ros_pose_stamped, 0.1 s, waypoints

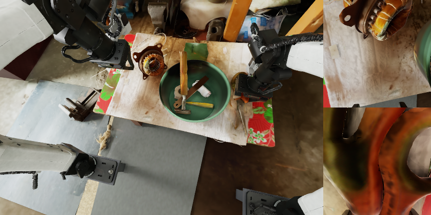R 339 -188 348, -2 6 -100, -7 -100 -6, 51. L 313 205 502, 21 -20 -96, -12 -98 18, 37. Camera 56 -1 877, 34 17 -92, 20 -97 -10
right_pose: {position: {x: 0.3388, y: -0.1879, z: 0.3479}, orientation: {x: -0.999, y: 0.033, z: 0.009, w: 0.031}}
right_gripper: {position: 0.0510}
left_pose: {position: {x: 0.3127, y: 0.2051, z: 0.5022}, orientation: {x: 0.988, y: -0.047, z: 0.111, w: 0.097}}
left_gripper: {position: 0.0366}

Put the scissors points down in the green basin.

right_pose: {position: {x: 0.3394, y: -0.1825, z: 0.4186}, orientation: {x: -0.999, y: 0.030, z: 0.003, w: 0.039}}
right_gripper: {position: 0.0110}
left_pose: {position: {x: 0.3125, y: 0.2050, z: 0.5018}, orientation: {x: 0.988, y: -0.047, z: 0.110, w: 0.099}}
left_gripper: {position: 0.0367}
